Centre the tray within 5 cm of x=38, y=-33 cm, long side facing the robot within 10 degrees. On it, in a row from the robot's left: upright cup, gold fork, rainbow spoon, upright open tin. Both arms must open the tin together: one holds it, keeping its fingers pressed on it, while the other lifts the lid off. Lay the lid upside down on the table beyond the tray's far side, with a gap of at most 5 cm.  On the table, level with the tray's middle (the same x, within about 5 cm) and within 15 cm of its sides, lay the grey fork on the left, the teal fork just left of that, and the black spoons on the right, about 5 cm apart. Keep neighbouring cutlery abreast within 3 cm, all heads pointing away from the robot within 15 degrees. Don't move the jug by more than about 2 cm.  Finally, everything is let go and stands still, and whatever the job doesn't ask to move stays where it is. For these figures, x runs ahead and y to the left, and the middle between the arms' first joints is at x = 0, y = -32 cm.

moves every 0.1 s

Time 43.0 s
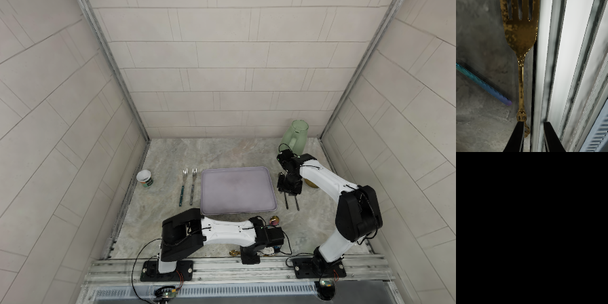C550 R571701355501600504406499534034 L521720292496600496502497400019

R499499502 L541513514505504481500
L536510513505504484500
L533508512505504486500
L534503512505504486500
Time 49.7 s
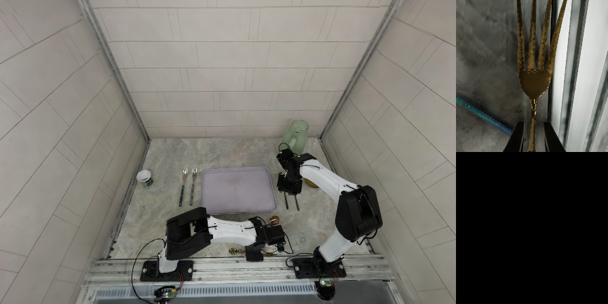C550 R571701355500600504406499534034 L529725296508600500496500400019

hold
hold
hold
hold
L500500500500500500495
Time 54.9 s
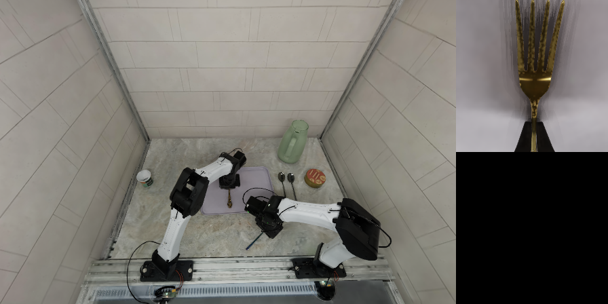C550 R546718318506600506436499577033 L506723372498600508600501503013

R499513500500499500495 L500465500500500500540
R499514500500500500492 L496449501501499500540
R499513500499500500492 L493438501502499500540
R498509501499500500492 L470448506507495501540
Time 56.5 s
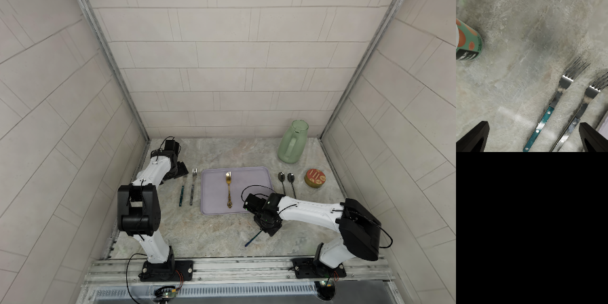C550 R544712320505600508435497576003 L432702378479593529588505548092

R486476540499466499500 L424477516517491504500
R482492557497458497500 L429484515516491504500
R481500563496455496500 L434490513515492504500
R477499564495455497500 L447495510512494503500
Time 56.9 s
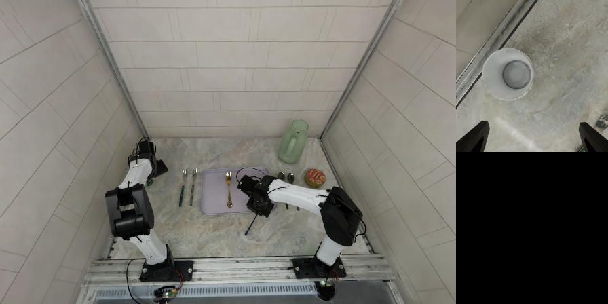C550 R538710338505600507414501551004 L408700380470589534579503561092

R476495563495455498500 L456498507509495502500
R474492564495456499500 L475498506506498501500
R473492564495457500500 L489499504503500500500
R472497563498464502500 L498497504502502500500
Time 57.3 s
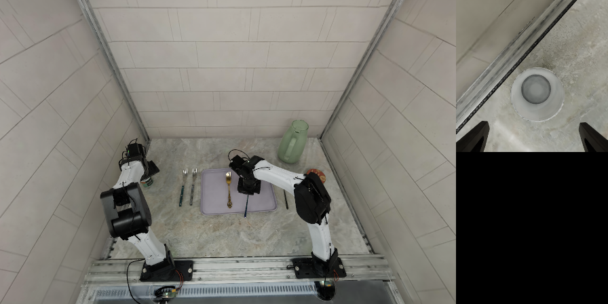C550 R529710360504600507402503519004 L399701379467588535575502566092

R471503561501470504500 L500496505503502500500
R480513540502481504500 L500496505503502500500
R487520523502491505500 L500496505503502500500
R495518507500496503500 L500496505503502500500
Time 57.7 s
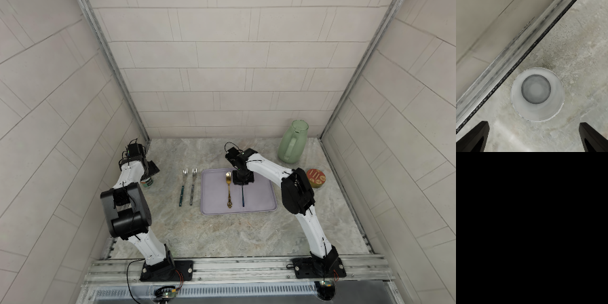C550 R523715376501600510400501499004 L399701379467588535575503566092

R497515504500498503500 L500496505503502500500
R498513501499498502500 L500496504503502500500
R501513498497498502500 L500497503
R500509500498499502500 L500497502
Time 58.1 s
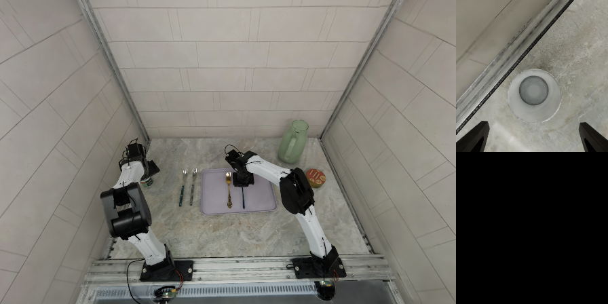C550 R523719375502600509400502498004 L399701380468587536576501564092

R498506501499499502500 L500496502
R496504502499499503500 L500496501
R497503502499499503500 L500496501
R498503502 L500497500
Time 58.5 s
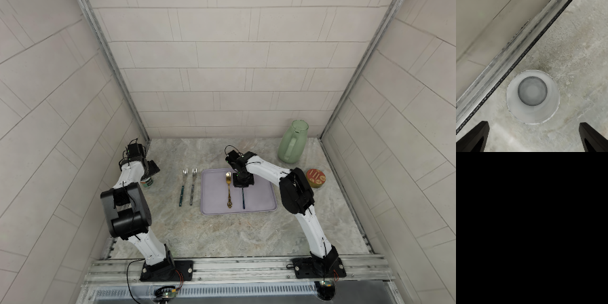C550 R523719375501600509400502498004 L399701381468587537577501564092

R497503502 L500497500
R498503501 L500497500
R499502501 L500497500
L500497500
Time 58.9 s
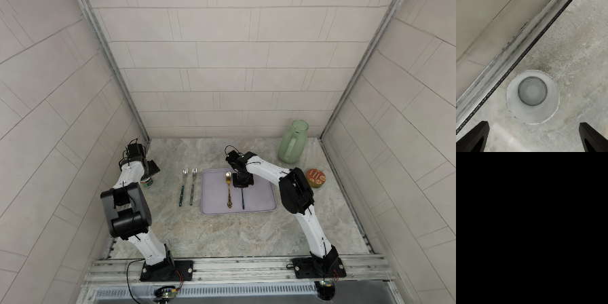C550 R523720375499600508400500497004 L399701381468587537577501564092

L500497500
L499497500
hold
hold
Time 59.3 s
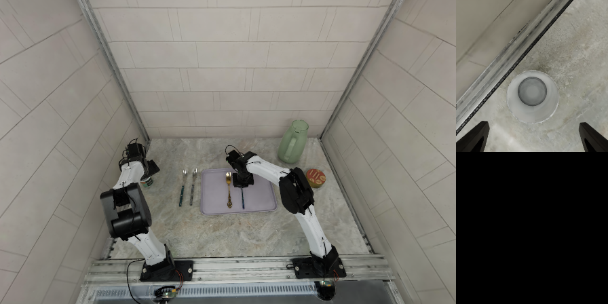C550 R522720375499600507400499497004 L399701381468587537577501564092

hold
hold
R500481500500500500540 L496504508502500501500
R500463500500500500540 L492509515504500501500
R503445500501500500540 L489520519504500501500
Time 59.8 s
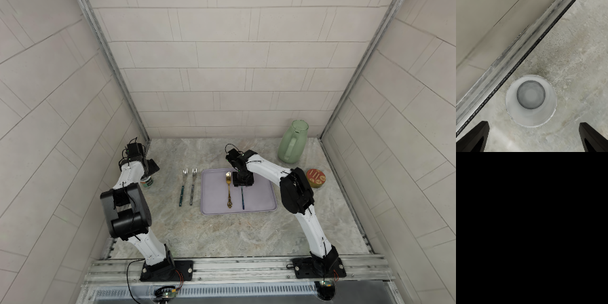C550 R522716376499600508400499497047 L398700383467585540577500564092

R507436499502500500540 L488532519
R528443501510498500540 L488542515
R546447506519496502521 L489545511
R563452510528494503506 L492540507497501499500
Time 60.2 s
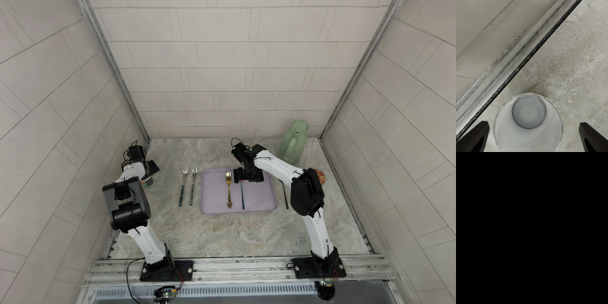C550 R532704373499599512400499495091 L395709387466585541576499565092

R565454521535492506500 L493535505496501499500
R564465522535491507500 L496527501496501499500
R561473519533490507500 L498521497496501498500
R562477515532489506500 L499516497497500498500
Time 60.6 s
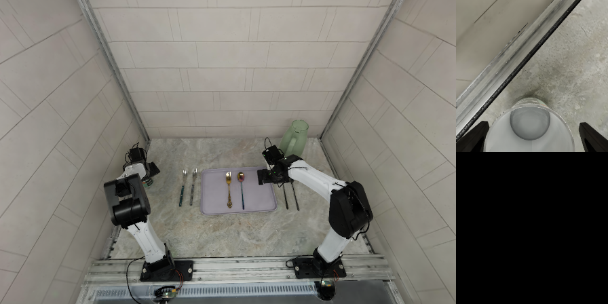C550 R558700372494593535401497490092 L394713388467586540577500564092

R561476513532488505500 L499515497497500498500
R560474512532488505500 L500515497497500499500
R559472512533487505500 L500515497497500499500
R560470513534486504500 L500515497496500499500
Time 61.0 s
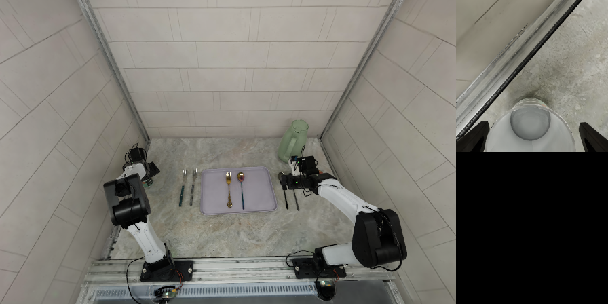C550 R584699370489583555401496486092 L394713388467585540577500564092

R560469512535485503500 L500516497496500499500
R561470514538485500500 L500514497497500499500
R562472515541485497500 L500510498
R559493512537486496500 L499504499
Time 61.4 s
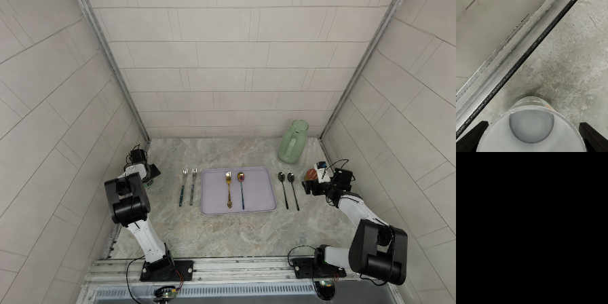C550 R610700370486566574401497484092 L394717387468587537577501564092

R556510510534488495500
R543527502521492498500
R533529496512497501500
R518504503511497498500
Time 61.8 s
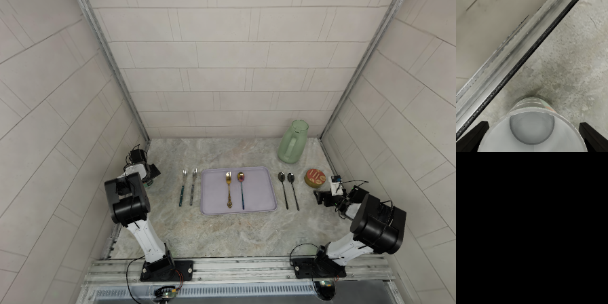C550 R627716366485558580401494486092 L394717387468587538577501564092

R506489508511495497500
R499482510510495496500
R497484508508496497500
R497487506506496498500
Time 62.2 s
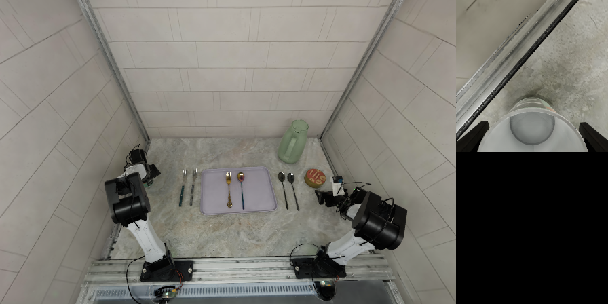C550 R628715367485554583401497484092 L394717387468587537577501564092

R498489505505497499500
R498490504504498499500
R499492504503498499500
R500493502
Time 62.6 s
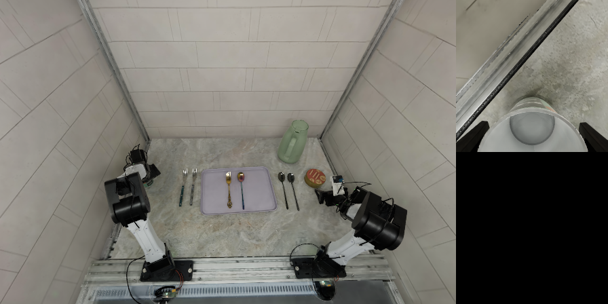C550 R627713367483552584402497482092 L394717387468587537577501564092

R500495502
R501496502
R501498501
hold
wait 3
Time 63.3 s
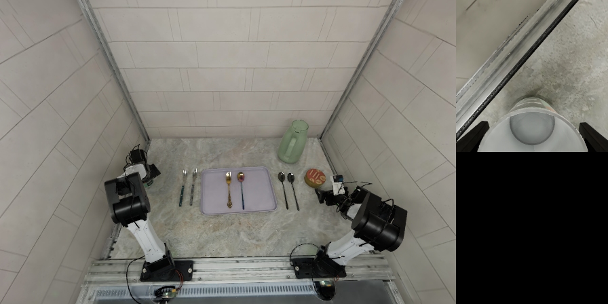C550 R627712368483551584402498481092 L394717387468587537577501564092

hold
hold
hold
hold
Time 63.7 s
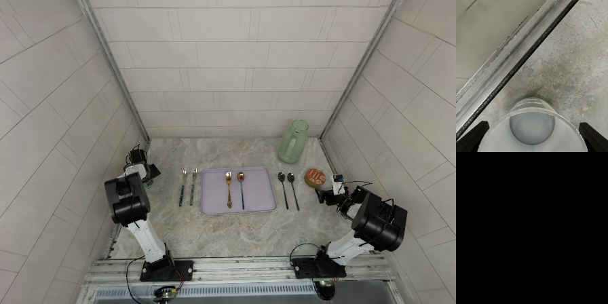C550 R627712368483551584402498481092 L394717387468587537577501564092

hold
hold
L500500500500500500495
L500500500500500500495
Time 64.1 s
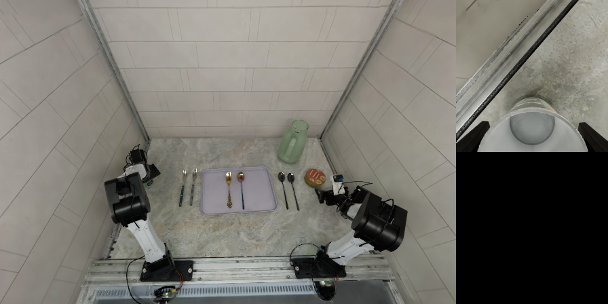C550 R627712368483551584402498481092 L394717387468587537577501564089

L500500500500500500492
L500500500500500500492
L500500500500500500492
L500500500500500500492
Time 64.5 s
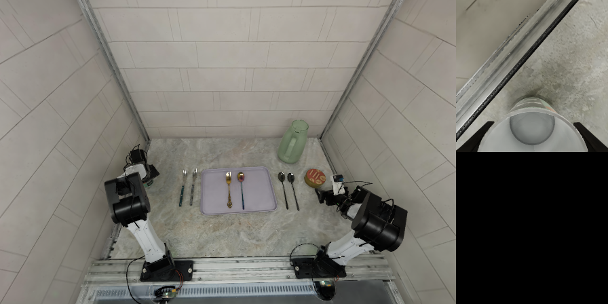C550 R627712368483551584402498481092 L394717387468587537577501564079

L500500500500500500492
L500500500500500500492
L500500500500500500492
L500500500500500500492
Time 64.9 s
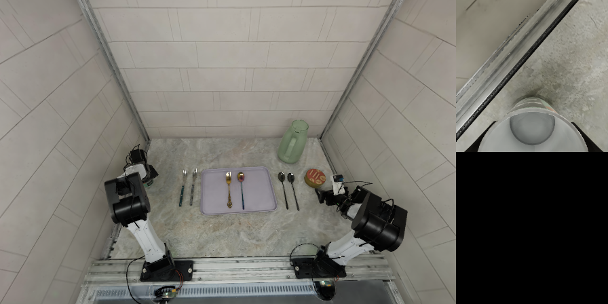C550 R627712368483551584402498481092 L394717387468587537577501564066

L500500500500500500492
L500500500500500500492
L500500500500500500495
L500500500500500500495
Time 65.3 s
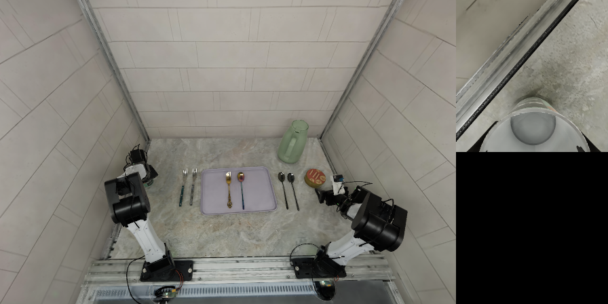C550 R627712368483551584402498481092 L394717387468587537577501564064

R503503512502503498500 L500482500500500500506
R505506523504505496500 L500464500
R500512531503504497500 L500447500
R497518531501504499500 L501434500
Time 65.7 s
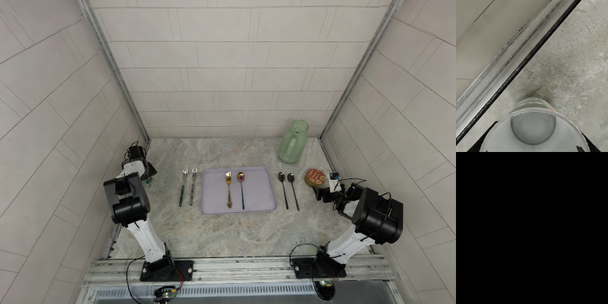C550 R626715374484551585402501481092 L394711388468587536577501564064

R497515527500504501500 L520441496502508500500
R498512523499503501500 L539455493502515499500
R499509519499503502500 L563475488501523499500
R499509517499503502500 L580490488500529498500
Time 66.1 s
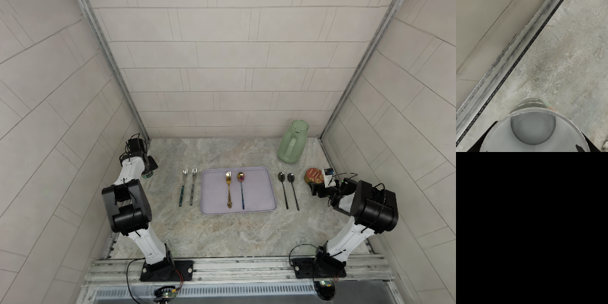C550 R624717381484551585402501481092 L404699387472586543584501554064

R497510516499502502500 L587497484499531498500
R496510515 L584495486500531499500
R497508510499501502500 L582492486502530500500
R498507505 L581491486503530500500
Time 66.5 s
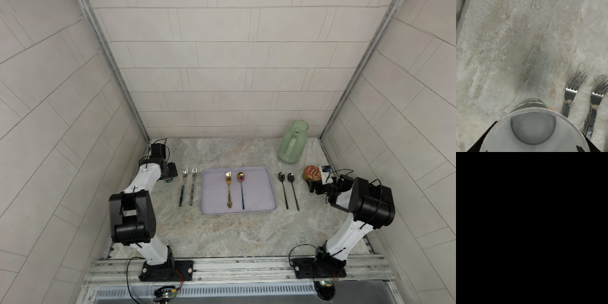C550 R623718385484551584402500481092 L431700381487588546597502524064

R499507502 L581491486503529499500
R499507501 L580491487503529499500
R499507501 L580490489504529498500
R500507501 L580491488504529498500
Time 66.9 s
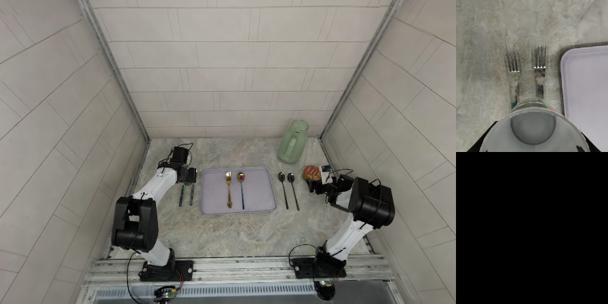C550 R623718385484551584402500481092 L457701377502588547600502492064

R500507501 L581491491506529497500
R500507501 L581491494508528497500
R500506500 L568505498508523497500
R500503500 L555520500507518497500
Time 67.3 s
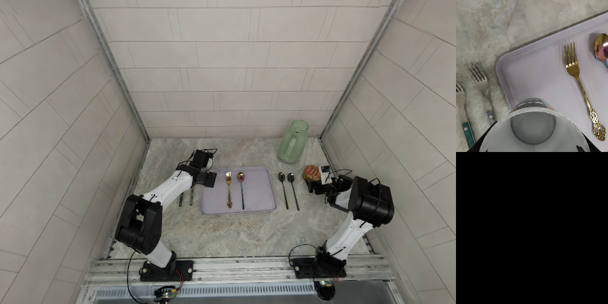C550 R623720386484552584402499482092 L482701374518585549593502464064

L531534500503510498500
L514538499501505499500
L506525500501502498500
R499502499 L505514500502502498500
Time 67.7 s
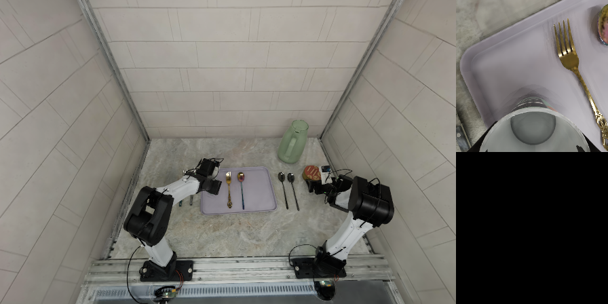C550 R623719386484551585402499482092 L485714372519587546591502459064

R499502499 L504509499501502498500
R500502499 L503510496499501499500
L503509495
L503505496
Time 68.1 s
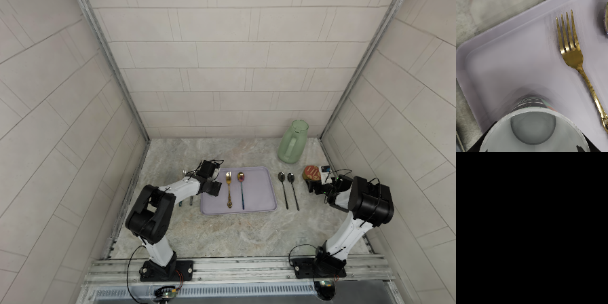C550 R623720386484551584402499482092 L485716372518587545591502459064

L503501497
L503500498
L503500497
L504500497
L503500497
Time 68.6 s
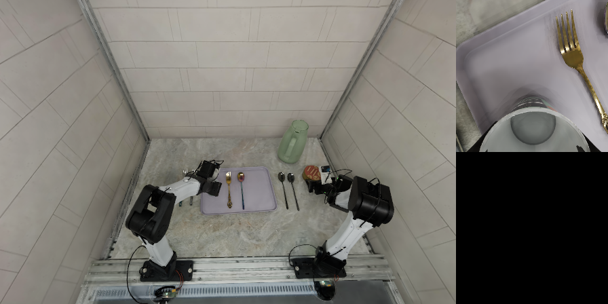C550 R623720386484551584402499482092 L485717372519587545591502459064

L502500497
L501500497
L500500497
L500500497
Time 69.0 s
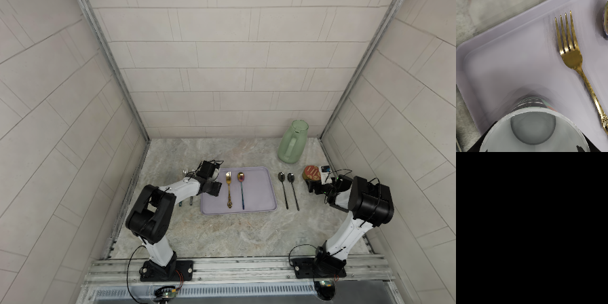C550 R623720386484551584402499482092 L485717372519587546591502458064

L500500497
L500500497
L500500498
L500500498
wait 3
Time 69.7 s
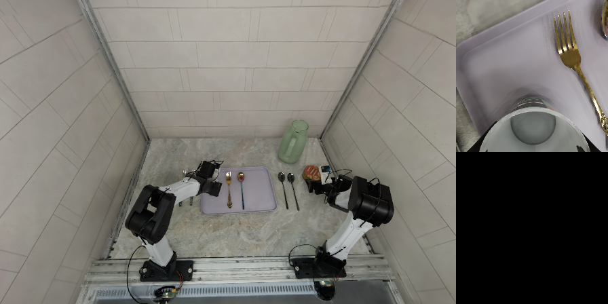C550 R623720386484551584402499482092 L486717372520587545591501458064

R499500499500499500495 L499500499500500500528
R499500499500499500495 L499500499500500501528
R499500499500499500492 L500499501501500500517
R498500500500499500495 L501495505
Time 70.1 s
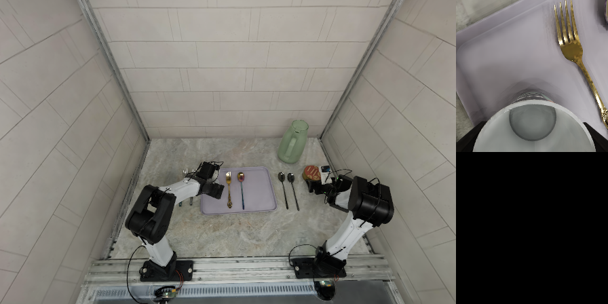C550 R623720386484551584402499482090 L485718370519588543591500458091

R498500500500499500495 L501495506
R499500499500499500506 L501495505
R500488495 L500479502
R500476492 L498463498
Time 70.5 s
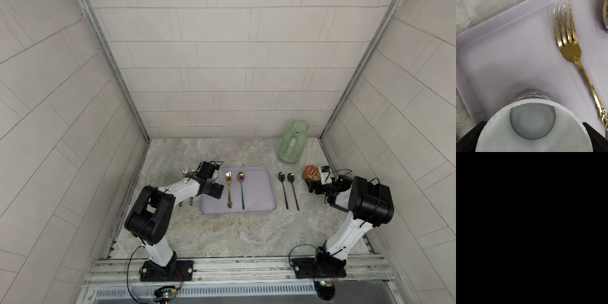C550 R622719385484552584402499482090 L485716370520588544591500458092

R501460487 L496450494
R503445486 L495445492
R495446486502497500500 L494453489
R485454486500493501500 L493463484496499501500
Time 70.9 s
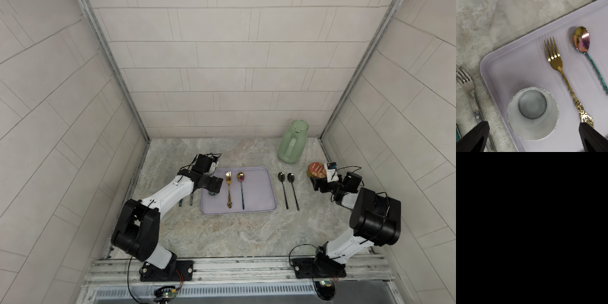C550 R623705381483551584402500481090 L484698369522584549591501458092

R470465489499488502500 L509478484484490487500
R460469491498484502500 L526486485474482473500
R449469492499480502500 L543491492464473460500
R442467493500477501500 L552498495456468453500
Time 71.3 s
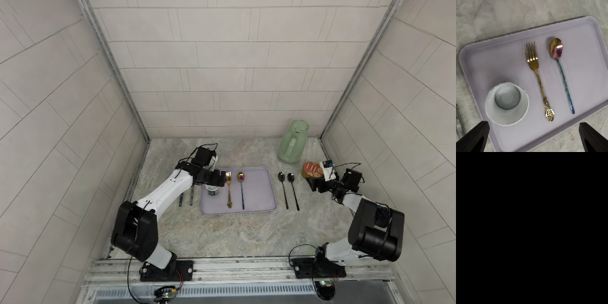C550 R611699377470554579406496467089 L493690367537585537592470476092

R436466492501475501500 L548503498451467455500
R433465491502473501500 L542503500451468460500
R429462493505471502500 L537495504451471465500
R428459495509471503500 L535489507452473467500
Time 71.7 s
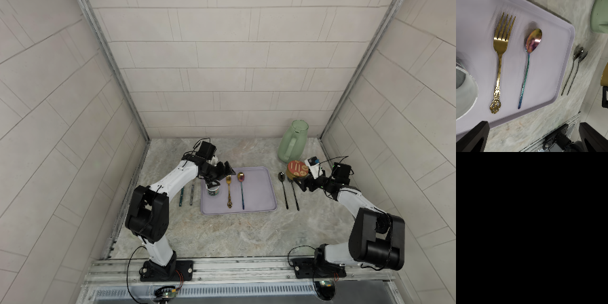C550 R590692376448553567419495442089 L506690368561578516574437525092

R426457496515470506500 L532484509451476470500
R425455497519469508500 L529482509449477471500
R425460497522469510500 L527479507444479472500
R425466498523469512500 L525477505439481473500
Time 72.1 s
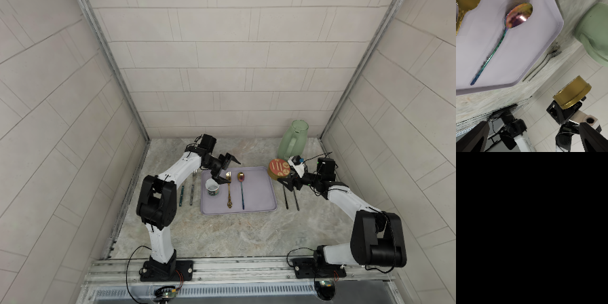C550 R566685374425541552442499419089 L515683373579561501545442568092

R428480496520471513500 L521476503438485475500
R432492492515472513500 L517476502438488477500
R446499492509479510500 L511480500445492481500
R459499494504485507500 L508484500453495485500
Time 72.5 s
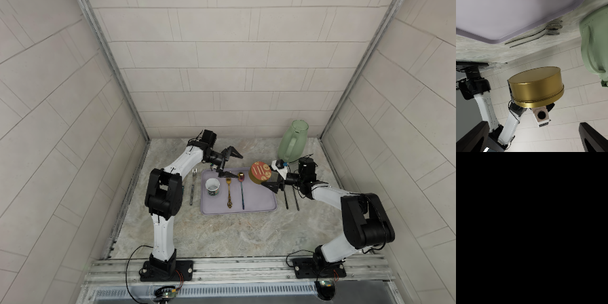C550 R545688372410530533466501406089 L520675376591540486525476594092

R477493498504492504500 L504490499467497490500
R488489500504496503500 L502496498478499493500
R495486503504498503500 L500500499486500496500
R496486503504499503500 L499503501490500497500
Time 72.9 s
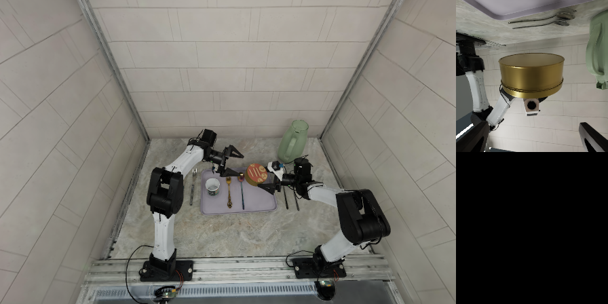C550 R542688371409528529470501405089 L521672375593532482522492597092

R496487503503499502500 L499504501492500498500
R496488503503499502500 L499505502493500498500
R497489502503499502500 L499505502495500499500
R497490502503499502500 L499504501497500499500
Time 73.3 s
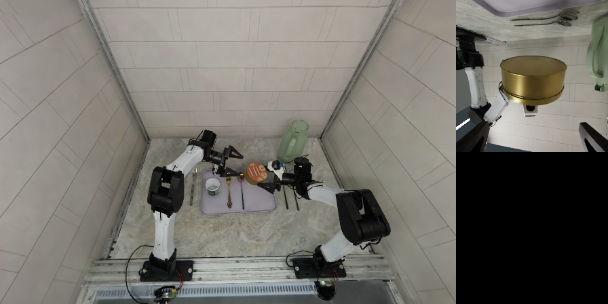C550 R541687371408527529471502404089 L521673375593530480522496598092

R498493502
R499495501
R499497501
hold
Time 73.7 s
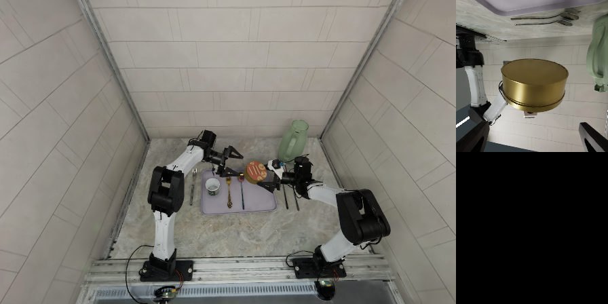C550 R541685372408525529471503404089 L521673375594529480522497598092

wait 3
L505502496498503501500
L511503492496506501500
L519504494497508501500
L524506495499509501500
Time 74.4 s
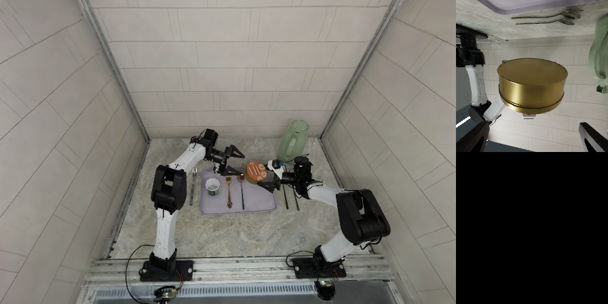C550 R541685372408525529471503404089 L524673376593529476525498597092

L525507496501508500500
L522506499503505499500
L516505498503503499500
L513504499503501499500
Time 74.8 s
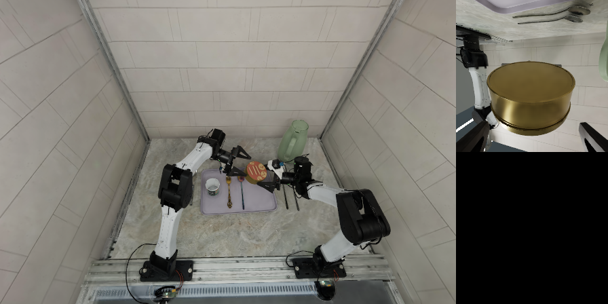C550 R541685372408525529471503404089 L530674375592529472530496595092

L511506497501501500500
L510508493498501501500
L507507493
L505506494
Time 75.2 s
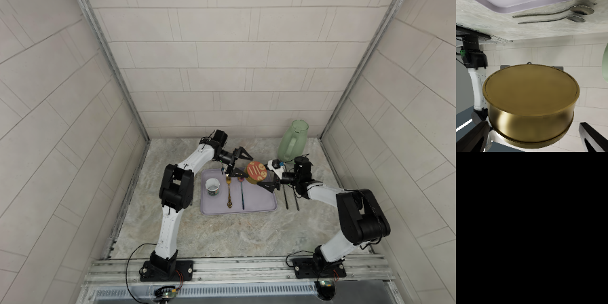C550 R541685372408525529471503404089 L532676375591528471531497595092

L504503496
L503503497
L503502497
L503502496
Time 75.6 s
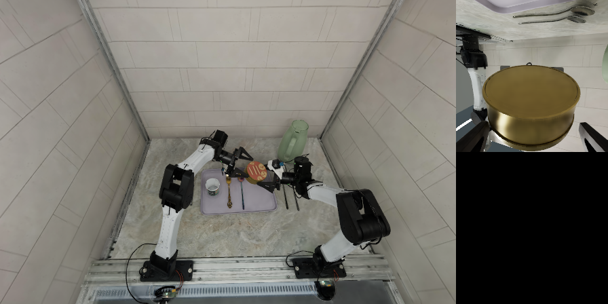C550 R541685372408525529471503404089 L532676374591528471531498595092

L503502497
L502501498
hold
hold
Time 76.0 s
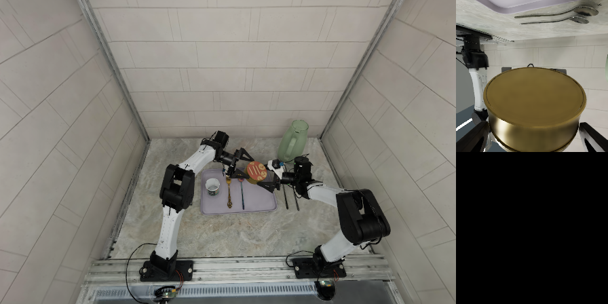C550 R541685372408525529471503404089 L533677374591528470532498595092

hold
L501500500501500500495
L502500499501500500495
L502500499501500500495
L502500499501500500508
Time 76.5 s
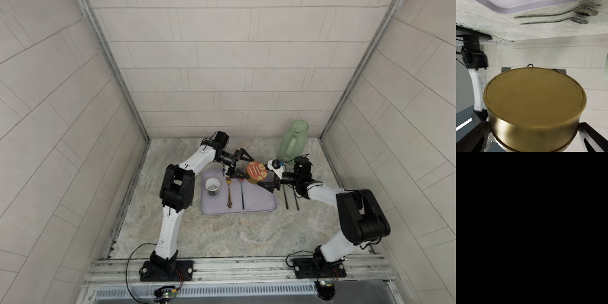C550 R541686372408526529471503404089 L533677374591528470532498595091

L502499499
L501499499
L500498499
L499498499
L500496499
L501493499
L502490498
L502487498
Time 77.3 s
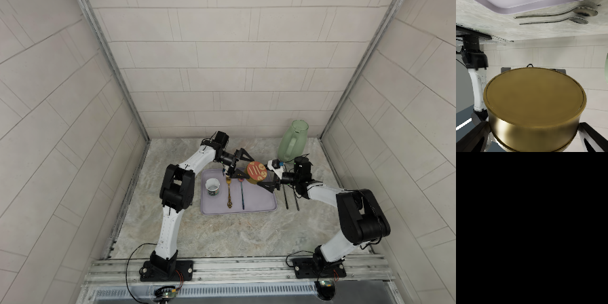C550 R541686372408526529471503404089 L533677374591528470531498595091

L503483498
L504480497
L505478497
L505477497
